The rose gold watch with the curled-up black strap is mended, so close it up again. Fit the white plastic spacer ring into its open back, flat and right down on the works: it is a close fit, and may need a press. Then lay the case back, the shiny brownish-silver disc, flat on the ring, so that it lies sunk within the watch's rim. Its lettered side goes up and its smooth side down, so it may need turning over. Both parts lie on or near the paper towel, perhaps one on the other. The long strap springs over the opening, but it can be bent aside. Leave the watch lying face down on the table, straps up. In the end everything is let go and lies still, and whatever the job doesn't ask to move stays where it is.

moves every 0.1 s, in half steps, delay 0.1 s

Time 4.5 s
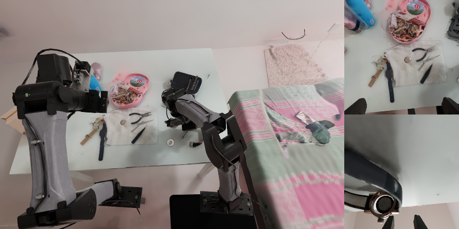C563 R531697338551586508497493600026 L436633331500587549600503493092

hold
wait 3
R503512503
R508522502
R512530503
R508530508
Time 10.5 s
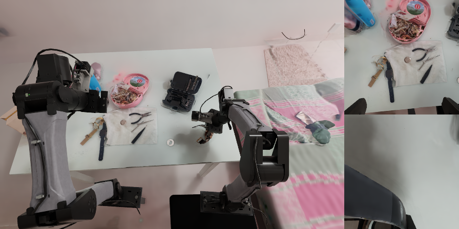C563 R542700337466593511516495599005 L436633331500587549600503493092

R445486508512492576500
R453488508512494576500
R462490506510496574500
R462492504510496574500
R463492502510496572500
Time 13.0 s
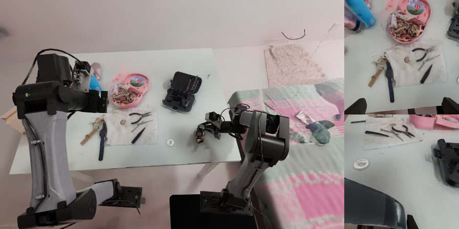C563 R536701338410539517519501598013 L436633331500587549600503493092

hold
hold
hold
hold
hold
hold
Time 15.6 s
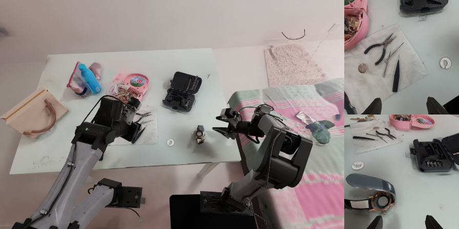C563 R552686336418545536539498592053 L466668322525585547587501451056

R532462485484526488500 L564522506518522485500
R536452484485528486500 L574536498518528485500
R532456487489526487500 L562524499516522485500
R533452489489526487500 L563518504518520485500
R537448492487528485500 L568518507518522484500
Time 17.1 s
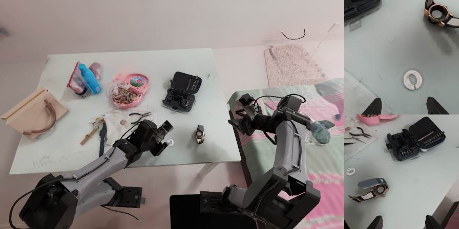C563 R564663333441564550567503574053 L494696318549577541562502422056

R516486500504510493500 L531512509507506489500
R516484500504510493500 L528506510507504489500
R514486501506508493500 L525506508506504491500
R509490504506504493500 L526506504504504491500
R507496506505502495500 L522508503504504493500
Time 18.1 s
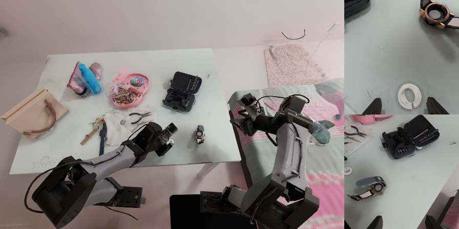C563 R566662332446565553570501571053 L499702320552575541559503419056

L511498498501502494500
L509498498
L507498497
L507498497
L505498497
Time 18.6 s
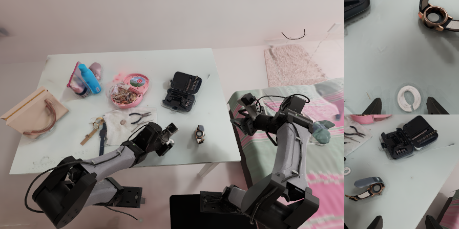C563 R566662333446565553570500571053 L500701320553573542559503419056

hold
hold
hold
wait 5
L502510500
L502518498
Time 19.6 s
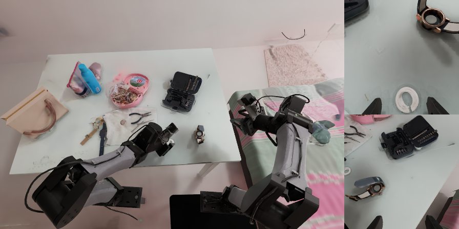C563 R566662333446565553570500571053 L501701320554573541558502419056

L504524499
L504516501
L505508505
L506506510
L505512507
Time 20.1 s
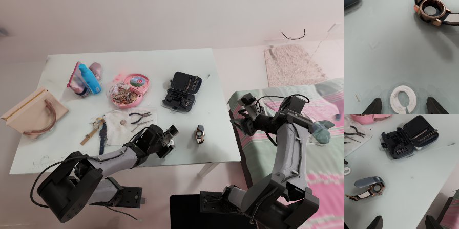C563 R566662333446565553570500571053 L501705319554574540558501418056

L505516507
L503510507
L502502509
L500498508
L498500508
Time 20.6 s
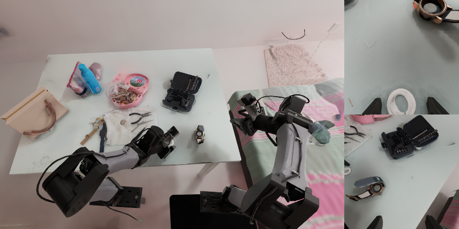C563 R566662333446565553570500571053 L502707318555573540557501418056

L496500507
L496500507
L496502507
L497502505
L497502503
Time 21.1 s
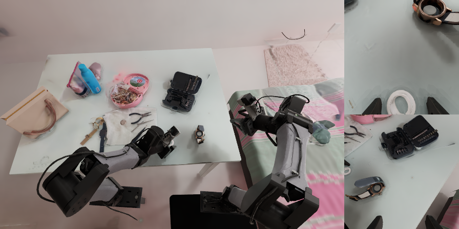C563 R566662333446565553570500571054 L502707319555573540557501418056

hold
hold
hold
hold
L500500500498500500495
L500500500498500500495
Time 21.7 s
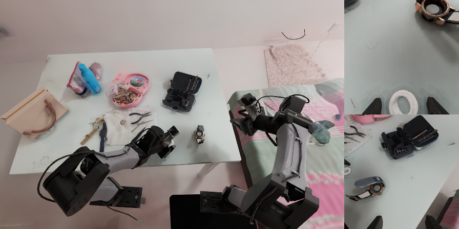C563 R566662333446565553570500571054 L502707319555573541558502419055

L500500500500500500494
L500500500500500500494
L498504500500500500494
L497508497500500500495
L497508497
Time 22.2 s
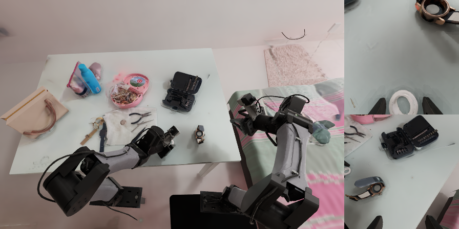C563 R566662333446565553570500571054 L502708319555573541558502419045

L497506497
L497506497498500502494
L497506497498500502495
L497506497498500502494
L497506497498500502494
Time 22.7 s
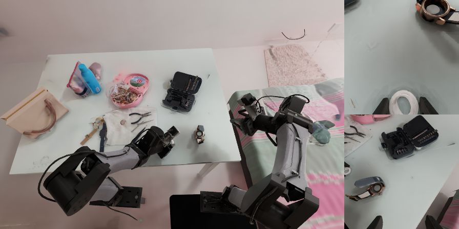C563 R566662333446565553570500571054 L502708319555572542558502419037

L497506495498500502494
L497506495498500502494
L497506495498500502494
L497506497498500502495
L497506495498500502507
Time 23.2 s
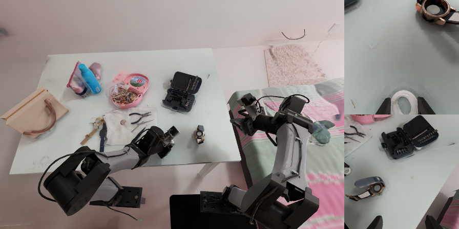C563 R566662333446565553570500571054 L502708319555572542558503419033

L504488501
L508470508
L506456510
L506444508
L508430508
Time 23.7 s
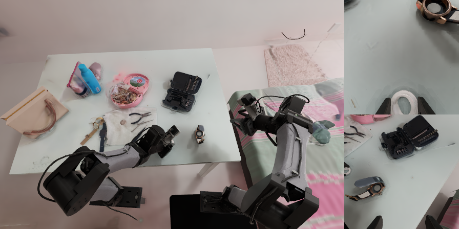C563 R566662333446565553570500571054 L502707319553575540559502419033

L510424508505500497500
L510438510505500495500
L506454510
L506466508
L508466510505500497500
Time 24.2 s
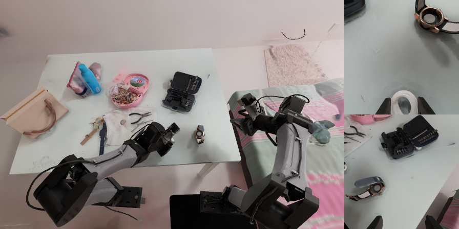C563 R566662333446565553570500571054 L502701319553575539559501419033

L512464511505502495500
L511462513508500494500
L513464513508500494500
L508474508505502495500
L505488505
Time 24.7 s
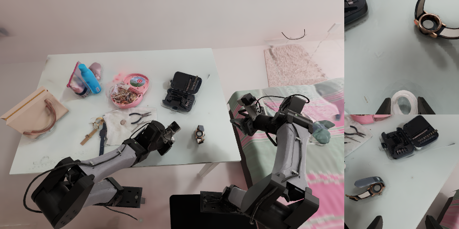C563 R566662333446565553570500571054 L503698320554574541559502419033

hold
hold
hold
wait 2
L525492518500516498500
L547484535500530498500
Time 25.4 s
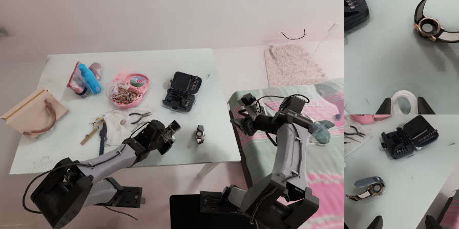C563 R566662333446565553570500571054 L503697320554574540558502419033

L547488537500530500500
L552500534500536502500
L550514524497540505500
L545520520494536507500
L543530508497526505500
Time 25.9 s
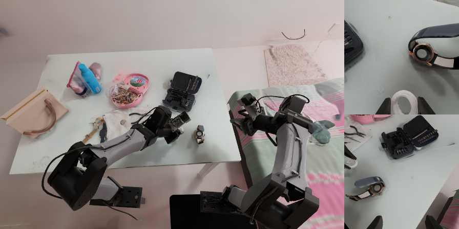C563 R566662333446565553570500571054 L514692330562571532543503410033

L537538492495516505500
L534546487495510505500
L535538489497508503500
L533528499
L531520507
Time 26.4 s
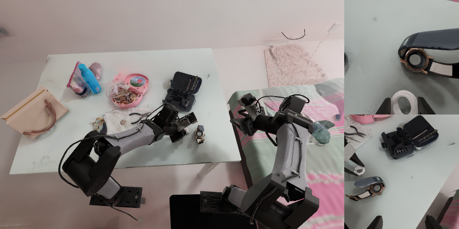C563 R566662333446565553570500571054 L520696329563574524534501406033

L528518510
L526520510
L524520510
L524520512
L518518512
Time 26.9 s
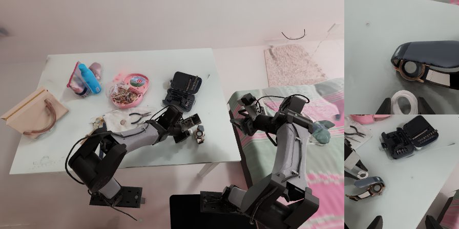C563 R566662333446565553570500571054 L524697329564574522532501405033

L511516513
L508516512
L506516510
L506516510
L506516510
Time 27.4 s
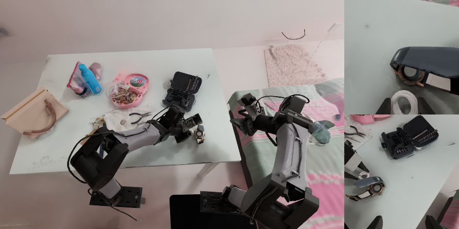C563 R566662333446565553570500571054 L525698329564573523532501405033

L505514507
L503508505
L503502503
hold
hold
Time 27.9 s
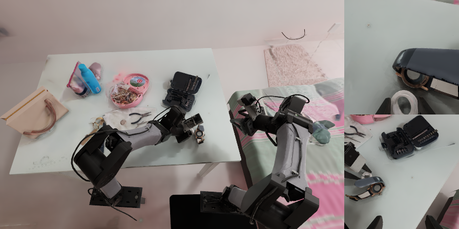C563 R566662333446565553570500571054 L526699330564573525534502406033

hold
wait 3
L517502496
L532504495498504500500
L540502495
L531498499
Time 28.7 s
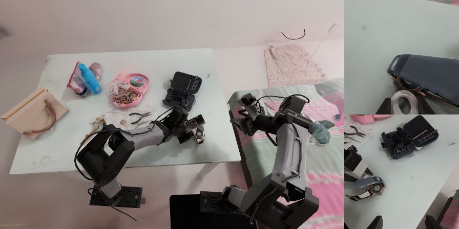C563 R566662333446565553570500571054 L529700329564574523533502405033

L524498501
L520500502
L520502502
L520500504
L515498505
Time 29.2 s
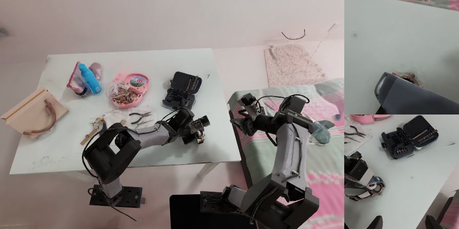C563 R566662333446565553570500571054 L534701329564574522532501405033

L515498505
L517500506
L515500505
L511498505
L505496505
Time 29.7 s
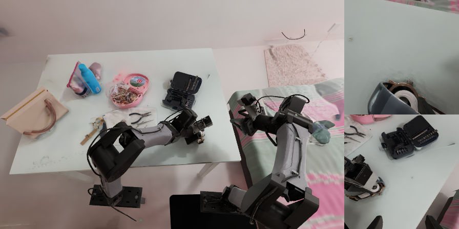C563 R566662333446565553570500571054 L537702329564574522532501405033

L503496505
L503496505
L503496505
L503496503
L502498502
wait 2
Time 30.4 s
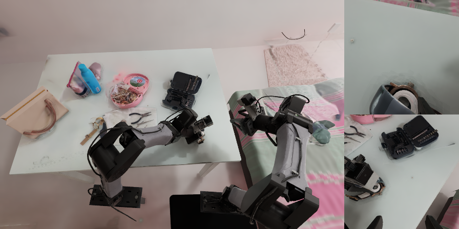C563 R566662333446565553570500571054 L537702329564573523532502405033

hold
hold
L500506500
L502512500500502502500
L502510500
L500506500
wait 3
L500498500500502500514
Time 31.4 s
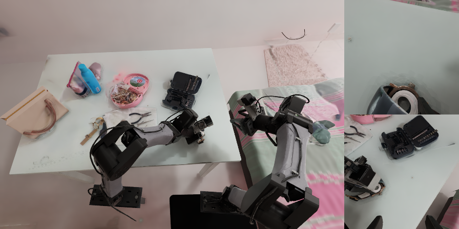C563 R566662333446565553570500571054 L538703329564574523532501405033

hold
L500498500500502500496
L498500498500502500494
L498500498500502500495
hold
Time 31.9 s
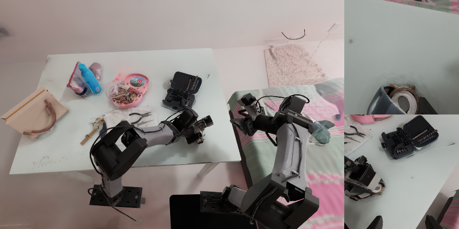C563 R566662333446565553570500571054 L538703330564574523532501405037

hold
hold
hold
hold
hold
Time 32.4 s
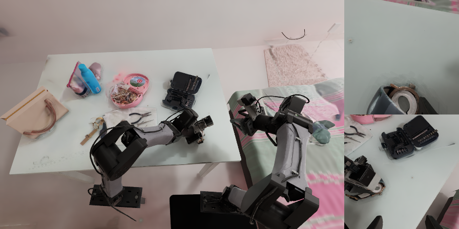C563 R566662333446565553570500571054 L538703330564574523532502405037

hold
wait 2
L496500499500500500495
L496498499500500500495
L496500499500500500494
L497500497500500500494
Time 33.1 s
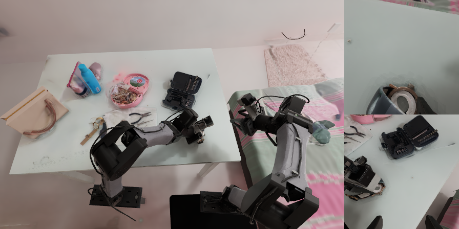C563 R566662333446565553570500571054 L538703329564573522531501405032

L498506498500500500494
L498512498500500500494
L495516497500498500494
L491522494500498500494
L488524491
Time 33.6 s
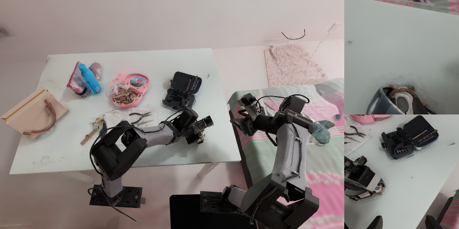C563 R566662333446565553570500571054 L538703329564573522531502405021

L487524493
L489522493
L486524491
L486524491
L486524491495498505500
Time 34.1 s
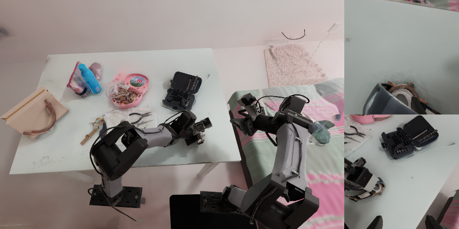C563 R566662333446565553570500571054 L537704329566572524531503405019

L486524491494498507500
L486524491494498507500
L486524491494498507500
L486522491494498507500
L486522491494498507500
L486522491494498507500
L486522491494498507500
L488522491494498507500
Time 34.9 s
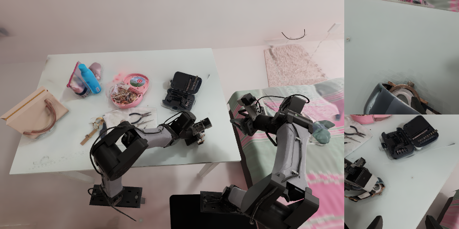C563 R566662333446565553570500571054 L537705329566571524531503405019

L488520491494500507500
L487520493494498507500
L487520493494498507500
L490518492495500505500
L497496497500500500500
L504474501505500495500
L506466501505500495500
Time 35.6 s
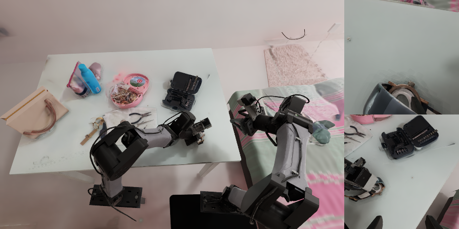C563 R566662333446565553570500571054 L537705329567571524531503405018

L505460505506500493500
L495450505505500495500
L485436505505500495500
L462430504503502497500
L444424512503502497500
L432418520503502497500
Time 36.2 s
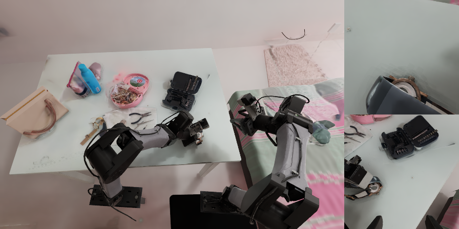C563 R566662333446565553570500571054 L532704327563574522532501405018

L432412520505504495500
L453412516508508492500
L453422516511508488537
L449436519513504487537
L439442523516502485520
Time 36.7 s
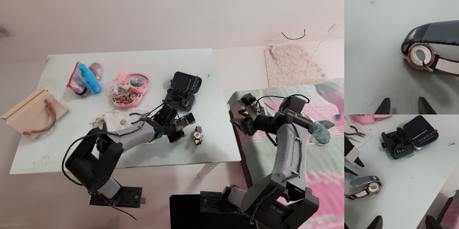C563 R566662333446565553570500571054 L515700329558579520536497407045

L438438529518500484500
L441434534520502482500
L445432537522504482500
L443436536522504484500
L441438534523502487500
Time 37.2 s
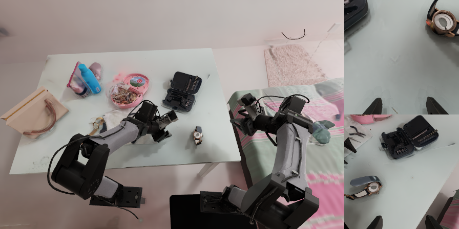C563 R566662333446565553570500571054 L497700331557579522542495410055

L440442532523502487500
L437442533523502487500
L435442535523502487500
L437444535523502489500
L435444535525502491500
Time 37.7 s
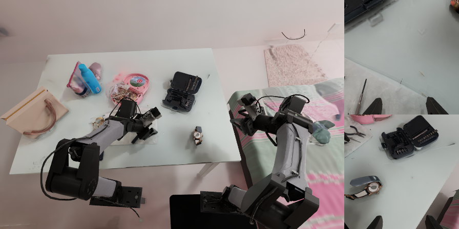C563 R566662333446565553570500571054 L479700334556579526549494413055

L435444535525502491500
L434444538525502491500
L431442542526502494500
L430442548526504494500
L429446552526504495500
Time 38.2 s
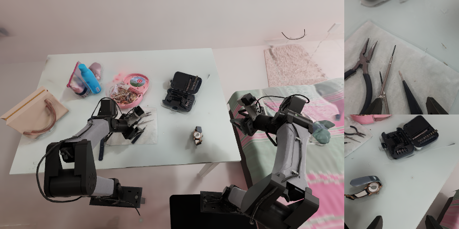C563 R566662333446565553570500571054 L463700336555578531555494417055

L427452551524504495500
L430456546521504497500
L437456543521504497500
L450456540523506497500
L468466540521506497500
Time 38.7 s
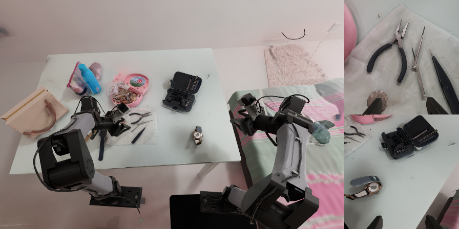C563 R566662333446565553570500571054 L447699340554577534559495420055

L480476543521506499500
L486480544521506499500
L485478548523504499500
L484472552527502500500
L483470556529502500500
